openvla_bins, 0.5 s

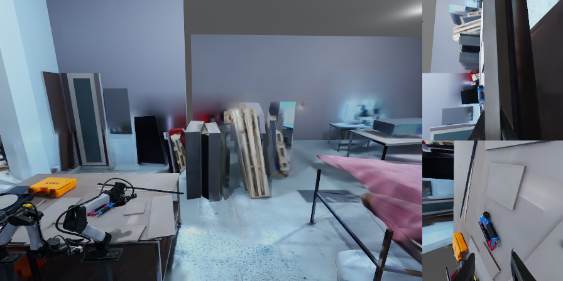R -672 454 1480, -16 39 91, 26 90 -34, 38. L -892 698 1345, 54 -2 84, -2 100 3, 14. Camera 1041, 0 -97 -24

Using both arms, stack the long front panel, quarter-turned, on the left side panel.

86 105 125 179 126 146 136 127 80 123 127 127 128 0
